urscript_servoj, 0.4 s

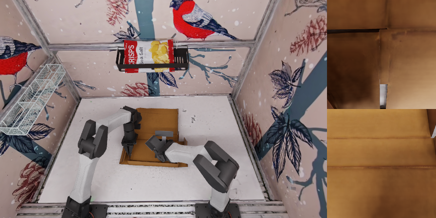R joints 50 102 56 -18 30 46, 282 -64 15, 63 -4 -78, -7 -100 0, 41. L joints -25 135 106 -84 9 -20, 270 129 30, -42 1 -91, -5 -100 1, 2. Camera -127 -76 887, 65 1 -76, 0 -100 -2
servoj([0.8661, 1.7821, 0.9810, -0.3152, 0.5257, 0.8046]) # right
rq_move(113) # right
servoj([-0.4446, 2.3547, 1.8515, -1.4638, 0.1618, -0.3555]) # left
rq_move(249) # left

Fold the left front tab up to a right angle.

servoj([0.8601, 1.7895, 0.9750, -0.3383, 0.5092, 0.8060]) # right
rq_move(111) # right
servoj([-0.4456, 2.3512, 1.8492, -1.4713, 0.1499, -0.3529]) # left
rq_move(210) # left
